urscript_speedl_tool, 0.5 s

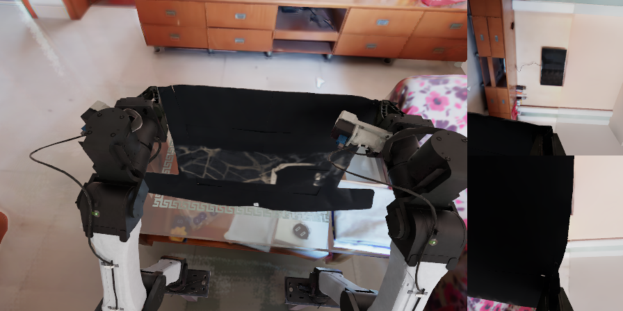R 295 373 367, 7 0 100, 7 -100 0, 8. L -161 374 405, 6 1 100, -6 -100 2, 8. Camera 975, 0 83 56, 100 0 0

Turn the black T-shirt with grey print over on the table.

speedl(in_tool([0.003, 0.000, 0.001, 0.00, 0.00, 0.00]), a=5) # right
rq_move(255) # right
speedl(in_tool([-0.004, 0.003, 0.000, -0.01, -0.02, 0.00]), a=5) # left
rq_move(255) # left
